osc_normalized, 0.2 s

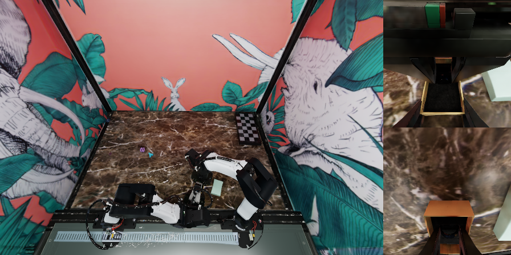R 175 -110 30, -7 2 -100, -33 -95 0, 21. L 138 -97 19, 86 -30 -42, -33 -94 0, 46. Camera -132 -54 874, 64 0 -77, 1 -100 1

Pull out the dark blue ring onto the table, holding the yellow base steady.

[0.004, -0.007, 0.089, 0.000, 0.000, 0.000, 0.64, 0.000, 0.000, 0.000, 0.000, 0.000, 0.000, 0.14]
